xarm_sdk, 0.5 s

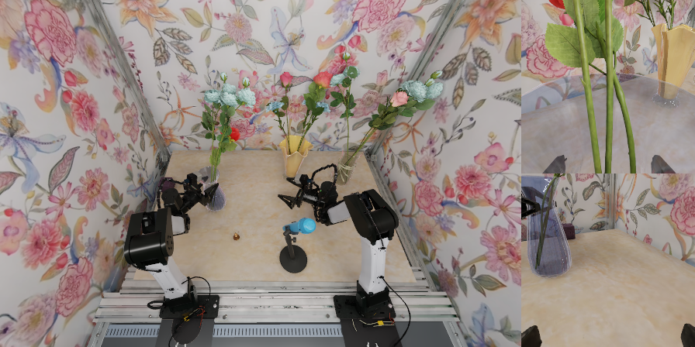R 427 -51 121, 44 90 -3, 90 -44 3, 94. L 423 264 165, 79 -61 -1, -61 -79 0, 60. Camera -131 55 881, 64 0 -77, 0 -100 0
right.set_servo_cartesian([426.8, -50.6, 121.1, 138.3, -87.7, 105.6])
right.set_gripper_position(850)
left.set_servo_cartesian([423.5, 264.3, 164.6, -173.2, -89.4, -44.5])
left.set_gripper_position(549)

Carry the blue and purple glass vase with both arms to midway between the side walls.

right.set_servo_cartesian([432.9, 14.1, 124.8, -6.6, -88.9, 268.1])
left.set_servo_cartesian([427.9, 210.6, 162.2, -229.2, -88.7, 10.4])
left.set_gripper_position(179)
